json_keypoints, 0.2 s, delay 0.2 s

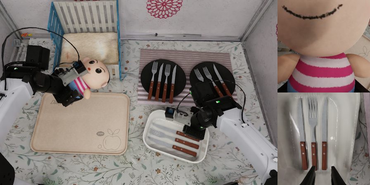R 243 -203 92, 6 18 -98, 94 -33 0, 29. L 373 214 157, 30 -42 -86, -82 -57 -1, 75. Camera 5 0 858, 45 -3 -89, -1 -100 3
{"right": {"points": [236.0, -224.0, 210.1, 220.3, -194.9, 92.2, 266.3, -211.1, 92.2]}, "left": {"points": [336.4, 264.0, 260.1, 333.3, 186.7, 156.8, 411.7, 241.0, 157.8]}}

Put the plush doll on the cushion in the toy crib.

{"right": {"points": [235.9, -224.0, 210.1, 220.6, -195.0, 92.2, 266.0, -210.9, 92.2]}, "left": {"points": [389.9, 268.9, 271.6, 418.9, 202.7, 172.1, 460.4, 237.2, 176.0]}}
